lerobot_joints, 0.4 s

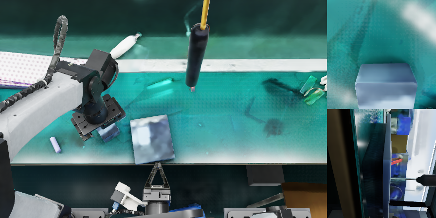R joints 96 140 63 -72 82 58, 139 21 16, 100 -1 -7, 7 2 100, 20. L joints -19 92 55 -54 0 -54, 243 164 45, -2 0 -100, 57 -82 -1, 76. Camera 3 -2 720, 40 1 -92, 0 -100 -1
{"right_j1.pos": 95.8, "right_j2.pos": 139.8, "right_j3.pos": 63.1, "right_j4.pos": -71.9, "right_j5.pos": 82.3, "right_j6.pos": 57.8, "right_grip.pos": 21, "left_j1.pos": -19.1, "left_j2.pos": 91.9, "left_j3.pos": 55.4, "left_j4.pos": -54.5, "left_j5.pos": 0.3, "left_j6.pos": -53.7, "left_grip.pos": 82}

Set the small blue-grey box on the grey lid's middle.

{"right_j1.pos": 99.0, "right_j2.pos": 138.6, "right_j3.pos": 61.7, "right_j4.pos": -72.5, "right_j5.pos": 81.0, "right_j6.pos": 59.4, "right_grip.pos": 21, "left_j1.pos": -19.3, "left_j2.pos": 93.6, "left_j3.pos": 52.4, "left_j4.pos": -49.2, "left_j5.pos": 0.2, "left_j6.pos": -54.1, "left_grip.pos": 81}
